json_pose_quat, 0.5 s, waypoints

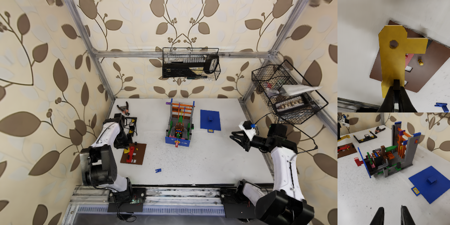R 245 -262 241, 57 70 -43, 78 -63 0, 20. L 247 339 90, -2 -2 -100, 31 -95 1, 7. Camera -127 70 889, 63 1 -78, 1 -100 -1
{"right": {"position": [0.245, -0.262, 0.241], "rotation": [0.230, -0.765, -0.363, -0.480], "gripper": 0.020}, "left": {"position": [0.247, 0.339, 0.090], "rotation": [0.006, 0.987, 0.159, -0.013], "gripper": 0.007}}

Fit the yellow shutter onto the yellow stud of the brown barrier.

{"right": {"rotation": [0.229, -0.766, -0.362, -0.479], "gripper": 0.021}, "left": {"position": [0.213, 0.299, 0.085], "rotation": [0.010, 1.000, -0.005, -0.015], "gripper": 0.000}}
